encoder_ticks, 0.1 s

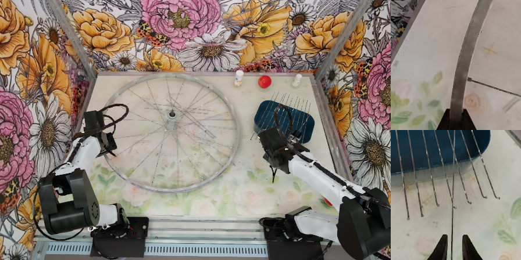R joints 23 72 39 -42 30 57, 251 -287 89, 42 -37 -83, -62 -78 3, 18. L joints 13 80 46 -34 -12 -12, 284 409 82, 31 29 -90, 49 -87 -11, 12. Camera -124 29 928, 51 1 -86, 2 -100 -1
2314,2866,2496,1575,2386,2701,18,2194,2956,2570,1663,1906,1909,12

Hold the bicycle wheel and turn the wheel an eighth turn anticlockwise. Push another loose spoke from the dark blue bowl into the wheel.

2314,2879,2483,1607,2387,2702,18,2194,2956,2571,1661,1906,1909,8
